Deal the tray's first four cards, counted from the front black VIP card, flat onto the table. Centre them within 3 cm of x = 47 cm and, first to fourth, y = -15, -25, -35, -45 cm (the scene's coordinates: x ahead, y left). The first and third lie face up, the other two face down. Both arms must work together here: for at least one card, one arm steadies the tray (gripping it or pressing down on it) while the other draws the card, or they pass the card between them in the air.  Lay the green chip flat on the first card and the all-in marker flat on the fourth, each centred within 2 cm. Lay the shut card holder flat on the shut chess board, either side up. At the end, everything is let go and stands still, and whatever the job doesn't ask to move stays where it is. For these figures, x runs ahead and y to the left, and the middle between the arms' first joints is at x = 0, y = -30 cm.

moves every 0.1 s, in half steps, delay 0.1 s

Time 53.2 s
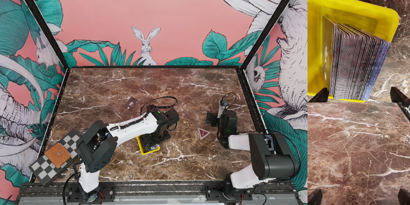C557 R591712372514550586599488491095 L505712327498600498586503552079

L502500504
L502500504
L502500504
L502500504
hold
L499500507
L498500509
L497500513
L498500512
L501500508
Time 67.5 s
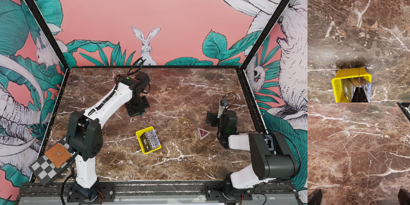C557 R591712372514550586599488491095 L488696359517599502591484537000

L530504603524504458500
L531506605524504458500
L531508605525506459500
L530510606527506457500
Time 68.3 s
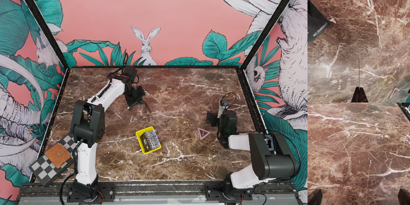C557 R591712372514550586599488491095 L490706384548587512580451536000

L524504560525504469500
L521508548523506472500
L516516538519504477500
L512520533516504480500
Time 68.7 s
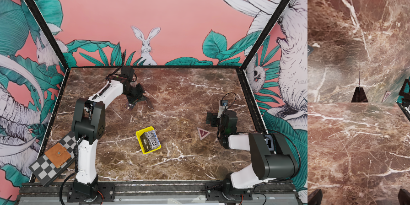C557 R591712372514550586599488491095 L493709391558580518573440532000

L510516529515502481500
L510508526515502481500
L508506522514502486500
L507508521512502489500
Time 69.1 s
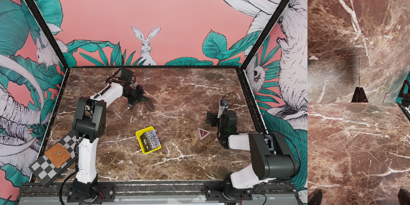C557 R591712372514550586599488491095 L493713392562576519570435530000

L506510518510502490500
L506510515509502492500
L504506514509500492500
L503500513509500492500
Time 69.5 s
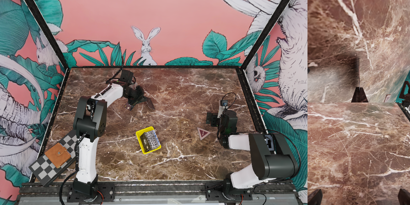C557 R591712372514550586599488491095 L494715393563575520569434529000

L503498513509500492500
L501498511508500493540
L501498511508500493540
L502496510507500495533
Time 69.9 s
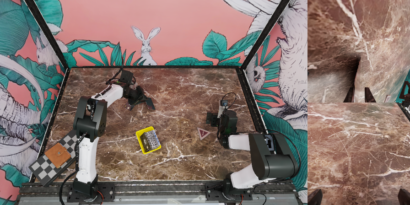C557 R591712372514550586599488491095 L494715393564574520569433528026

L502494510507500495509
L504494508505500497505
L502496504
L500496503
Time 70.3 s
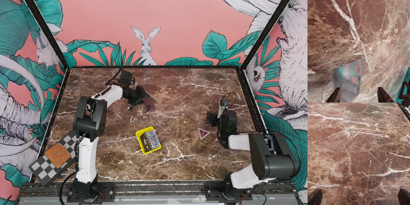C557 R591712372514550586599488491095 L494715394565572522567431527047

hold
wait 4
L479478491
L460456483
L470442461497500507532
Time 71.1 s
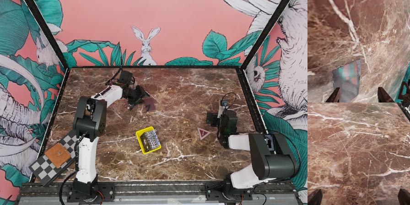C557 R591712372514550586599488491095 L493715395565572522567431527047

L492424443496500515532
L519426425497500520517
L529444413493498525500
L525470405487494528500
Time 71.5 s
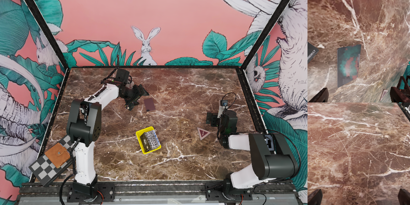C557 R591712372514550586599488491095 L491707388562576521570435530079

L514484406485490532500
L507490408486486533500
L506486413486486533500
L506484413489486532500
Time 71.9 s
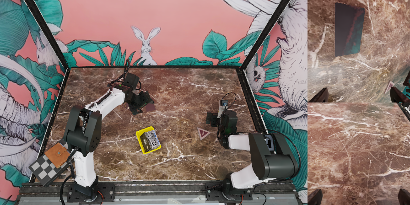C557 R591712372514550586599488491095 L496705373552584516577446535079

L506486413489486532500
L503490410488484534500
L501492409488484534500
L500494410488484534500
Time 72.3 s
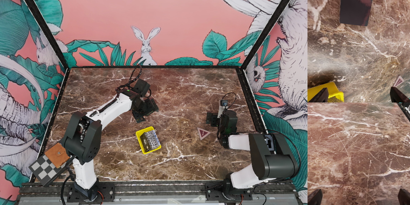C557 R591712372514550586599488491095 L501704360540591513582458540079

L496496409488484534500
L496496409488484534500
L494498408490484535500
L493498407490484535500
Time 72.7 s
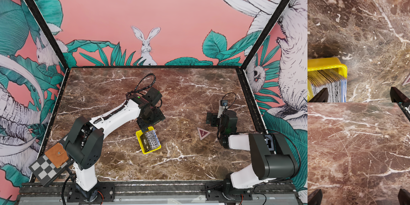C557 R591712372514550586599488491095 L505704347528596507585472545079

L491498408491484534500
L491498413491484534500
L490498417491484534500
L485496442496486527500
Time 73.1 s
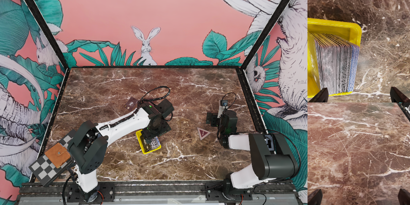C557 R591712372514550586599488491095 L509706330514599501586487550079

L485504455496488527500
L486512463497490526500
L488518464496490527500
L488516470498492524500
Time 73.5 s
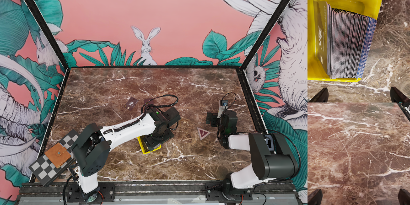C557 R591712372514550586599488491095 L510707325508600499584494554079

L485516483499494520500
L480514497500496516500
L479516504502498514500
L479520504503498513500
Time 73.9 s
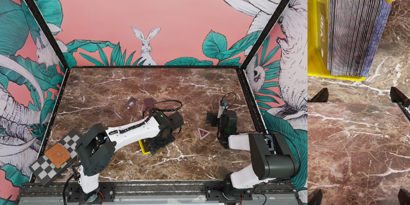C557 R591712372514550586599488491095 L510709322504600497583498555079

L477520507502500514500
L473518511502500514500
L470518515502500514500
L472514513502500514500
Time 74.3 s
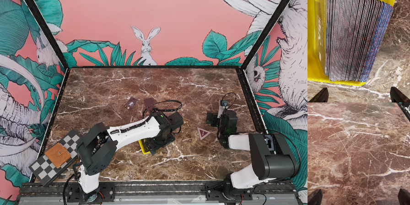C557 R591712372514550586599488491095 L510711323504600497583498556079

L475512506502502514500
L474510500502502514500
L476510498502504514500
L476508498502504514500
L476508498502504514500
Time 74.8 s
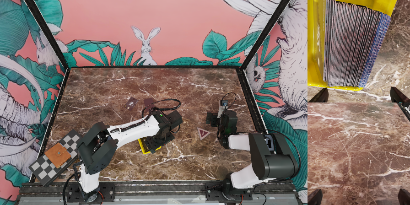C557 R591712372514550586599488491095 L510711324504600498582498557079

L478508498502502514500
L481508495498502512500
L487504494498502509500
L492500494
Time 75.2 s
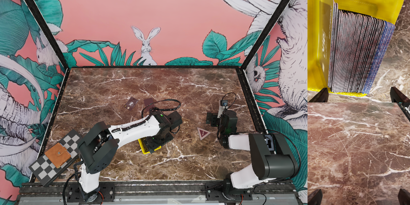C557 R591712372514550586599488491095 L508712325500600499583501556079

L497498497
hold
hold
hold
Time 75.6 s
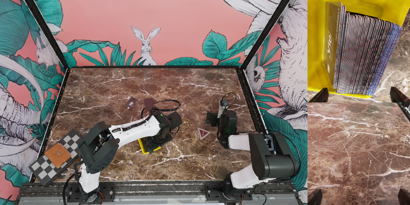C557 R591712372514550586599488491095 L507712324498600498583503556079

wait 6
L505498507
L507498513
L506498515
L503498515
L499498514
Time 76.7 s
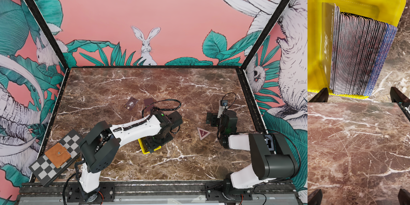C557 R591712372514550586599488491095 L507713325498600498583503555079

L499496517
L498496519
L498496519
L496498517
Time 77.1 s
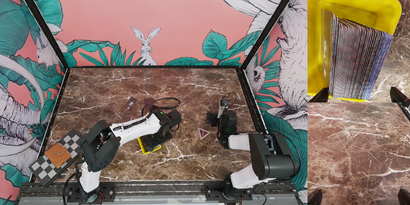C557 R591712372514550586599488491095 L507713327498600498583503555079

L498498519
L499498514
L501496511
L504496508
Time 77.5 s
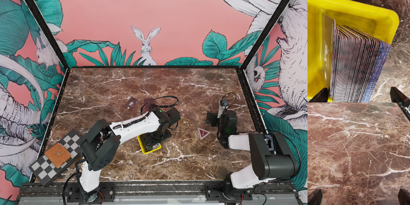C557 R591712372514550586599488491095 L506713328498600498583503555079

L505496507
L504496508
L504498508
L503498505
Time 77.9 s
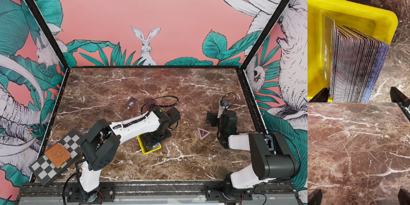C557 R591712372514550586599488491095 L506712329498600498583503555079

L503498505
L503500503
L503500503
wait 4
L496484499
L487468497
L470460509499504502500
L454452519498512506500
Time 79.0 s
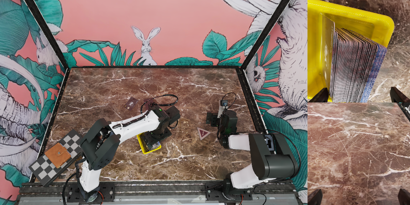C557 R591712372514550586599488491095 L505711330498600498583503556079

L439454528495518509500
L431460532494522511500
L425472529494526513477
L427480526493526515477
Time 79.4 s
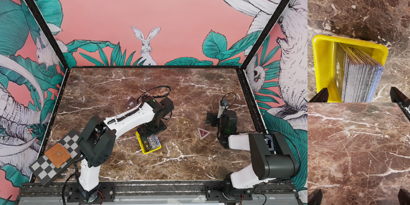C557 R591712372514550586599488491095 L497707338496600496586506550069

L445486515496524515487
L453494511496522515500
L458504507494520513500
L457508509494516513500
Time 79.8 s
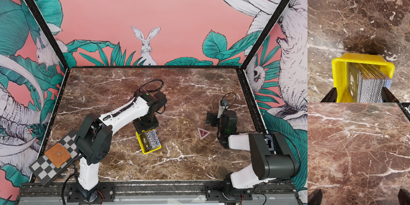C557 R591712372514550586599488491095 L492706341493600495590509543056

L458508510494514513500
L468504505496512512500
L478506498497508510500
L484510495498506509500
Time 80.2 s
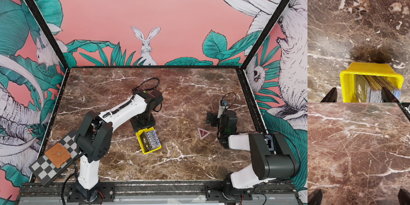C557 R591712372514550586599488491095 L488707343490599494592512538056

L485514493499504507500
L485520493499502507500
L486526492498502509500
L485522490498500509500
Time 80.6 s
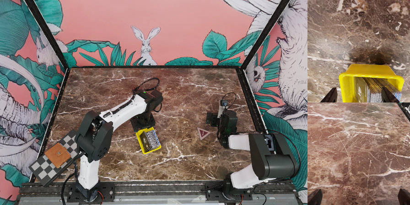C557 R591712372514550586599488491095 L488708344490599494592512536056

L485518490498500509500
L485512490498500509500
L485510490498500509500
L485510490498502509500
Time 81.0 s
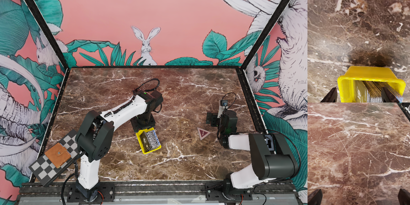C557 R591712372514550586599488491095 L488710344490599494592512536056

L485508490499500507500
L491506492
L495502496
hold
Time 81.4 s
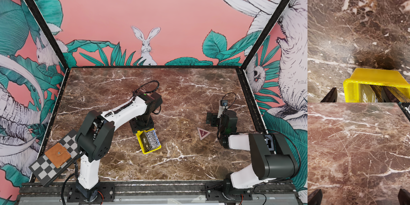C557 R591712372514550586599488491095 L486711343486599493592516536056

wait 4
L503496500
L503496500
L500496500
hold
L500496500500500500460
L501496498500500500460
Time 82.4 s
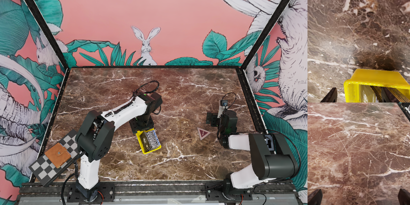C557 R591712372514550586599488491095 L485711343486599493592516536047

L500496500500500500476
hold
hold
hold
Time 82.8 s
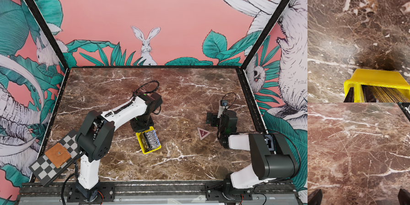C557 R591712372514550586599488491095 L485711343486599493592516536014

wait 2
L504494488
L509492479500502500500
L510492472
L508496471500502500494
L503502471498500499494
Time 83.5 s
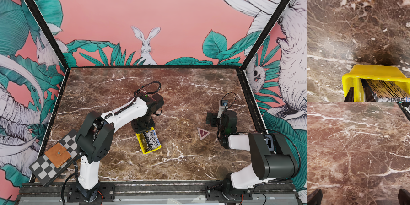C557 R591712372514550586599488491095 L487710341486599494592515535012

L502506476
L503506477
L509506482
L511508483
